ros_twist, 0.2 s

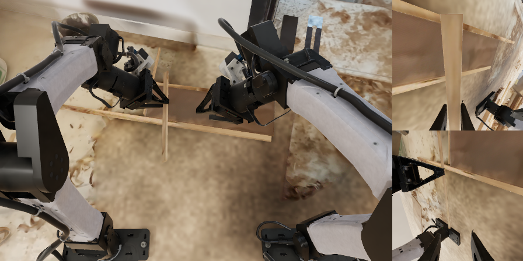R 266 -10 157, 5 68 -73, -6 -72 -69, 34. L 330 103 93, 1 -67 -75, 3 -75 67, 15. Camera -9 -11 704, 39 4 -92, 0 -100 -5

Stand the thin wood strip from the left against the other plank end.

right_twist: {linear: {x: -0.003, y: 0.032, z: -0.023}, angular: {x: -0.03, y: -0.01, z: 0.02}}
right_gripper: {position: 0.034}
left_twist: {linear: {x: -0.002, y: -0.110, z: 0.020}, angular: {x: -0.21, y: -0.06, z: -0.23}}
left_gripper: {position: 0.000}
